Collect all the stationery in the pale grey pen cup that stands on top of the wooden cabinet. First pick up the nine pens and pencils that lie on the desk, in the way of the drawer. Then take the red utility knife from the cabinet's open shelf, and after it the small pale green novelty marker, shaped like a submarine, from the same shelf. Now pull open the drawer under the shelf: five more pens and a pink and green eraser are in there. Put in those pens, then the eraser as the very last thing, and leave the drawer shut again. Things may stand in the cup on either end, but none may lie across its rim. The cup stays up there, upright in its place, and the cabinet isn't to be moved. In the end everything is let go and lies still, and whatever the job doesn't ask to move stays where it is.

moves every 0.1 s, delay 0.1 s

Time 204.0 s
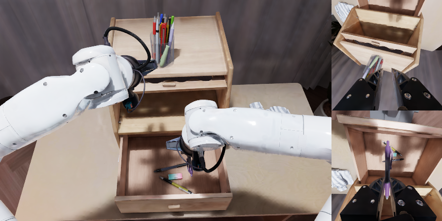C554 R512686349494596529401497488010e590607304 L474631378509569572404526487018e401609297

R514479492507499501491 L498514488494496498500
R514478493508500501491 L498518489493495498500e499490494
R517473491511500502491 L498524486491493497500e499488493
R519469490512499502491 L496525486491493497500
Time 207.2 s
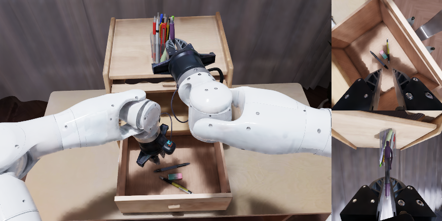C554 R499610388477513596403498477010e590600300 L489703345519598493450504414020e413620309

R486485526510499502490 L505528497496497498500
R487487529510500501490 L504534495495497499500
R490492520506500500490 L503524497497498499500
R492494518505500501490 L502520498
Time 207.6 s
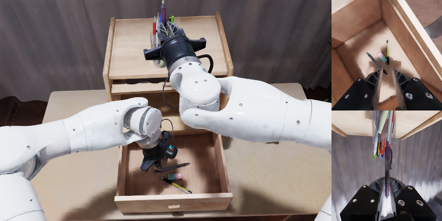C554 R494604397475501597403499475010e585600304 L491712344521597490453501412020e414625310

R492493518506500501490 L501521500
R493496517505500501490 L500522499
R494496513504500501490 L500518499e502514501
R495497511504500500490 L500514500499499500500e501513500
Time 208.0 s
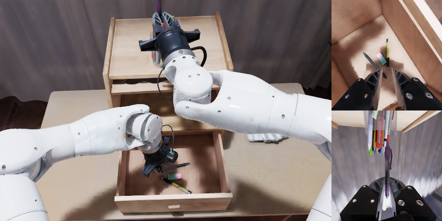C554 R491602403475493596403499474010e581601307 L491720344521597490453501412020e415629311

R496498508 L501509499
R497499507501500500490 L500507500
R497498506502500501490 L501508500
R498498506e496506505 L500509501
